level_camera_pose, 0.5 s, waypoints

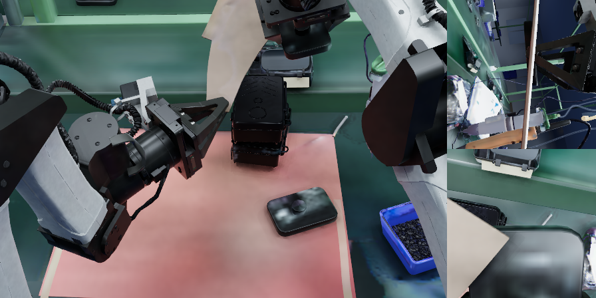R 92 470 690, 12 91 40, 98 -18 12, 65. L -25 515 583, 77 -13 63, -5 -99 -14, 4. Camera 704, -3 71 70, 100 4 0
R523618423512591540598482512065 L494629396577487563495401486004

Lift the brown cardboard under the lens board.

R521618422510592539597483515050 L493631397575490566496401490000
